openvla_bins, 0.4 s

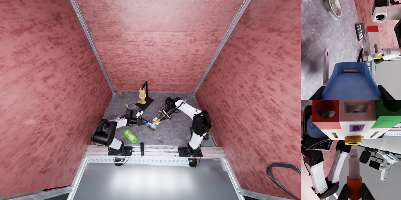R 77 173 734, -77 64 4, 63 76 -16, 17. L -45 220 814, 96 21 21, 28 -39 -88, 68. Camera 873, 1 -64 -77

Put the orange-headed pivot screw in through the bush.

129 130 130 122 121 131 0 128 128 128 128 128 128 74
